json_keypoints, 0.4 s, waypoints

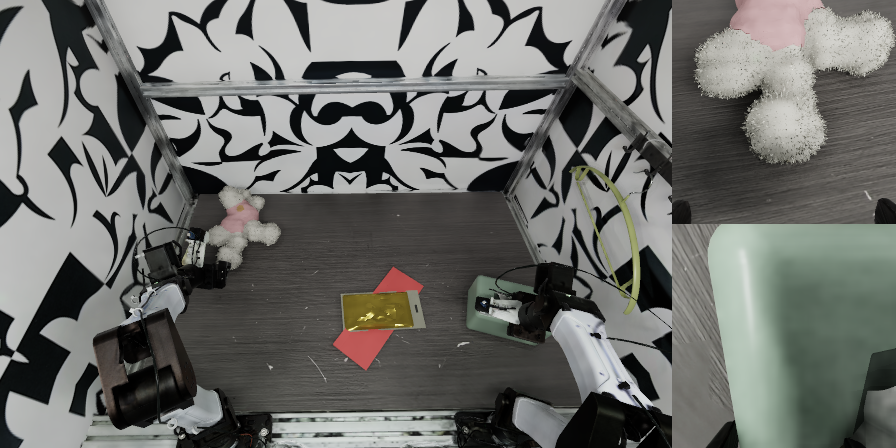R 222 -381 93, 34 -11 -93, 89 -27 36, 50. L 381 393 114, 75 -14 -65, -17 -98 1, 91. Camera -115 60 883, 63 -1 -77, -2 -100 -1
{"right": {"points": [181.2, -367.8, 205.3, 191.0, -371.4, 80.7, 253.6, -390.6, 106.0]}, "left": {"points": [290.7, 409.6, 191.9, 371.1, 338.2, 114.9, 390.3, 447.8, 113.8]}}

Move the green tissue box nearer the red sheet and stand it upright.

{"right": {"points": [181.8, -368.6, 203.7, 184.1, -369.2, 76.3, 260.5, -392.7, 106.5]}, "left": {"points": [291.3, 409.6, 192.7, 371.2, 338.5, 114.8, 390.5, 447.9, 114.1]}}
